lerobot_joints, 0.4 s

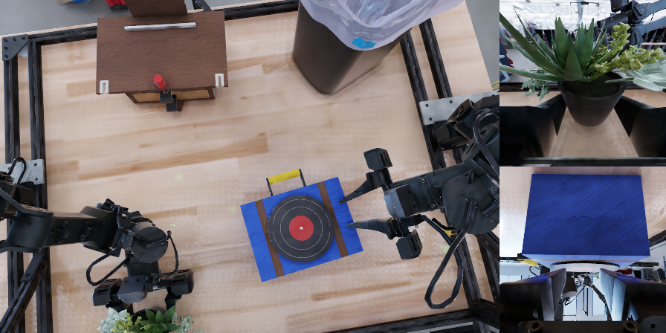R joints 39 60 24 -2 25 18, -128 -181 130, -10 82 -56, -99 -13 -1, 39. L joints -23 122 32 60 65 27, -278 209 48, -98 3 -21, 3 100 0, 64. Camera -121 -3 697, 17 -3 -98, -15 -99 0
{"right_j1.pos": 38.5, "right_j2.pos": 60.4, "right_j3.pos": 23.9, "right_j4.pos": -2.0, "right_j5.pos": 25.5, "right_j6.pos": 18.2, "right_grip.pos": 49, "left_j1.pos": -23.3, "left_j2.pos": 122.1, "left_j3.pos": 31.8, "left_j4.pos": 60.2, "left_j5.pos": 65.5, "left_j6.pos": 27.5, "left_grip.pos": 81}

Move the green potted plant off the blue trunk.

{"right_j1.pos": 38.5, "right_j2.pos": 60.4, "right_j3.pos": 23.9, "right_j4.pos": -2.0, "right_j5.pos": 25.5, "right_j6.pos": 18.2, "right_grip.pos": 48, "left_j1.pos": -23.2, "left_j2.pos": 129.5, "left_j3.pos": 33.0, "left_j4.pos": 66.6, "left_j5.pos": 66.0, "left_j6.pos": 26.9, "left_grip.pos": 100}
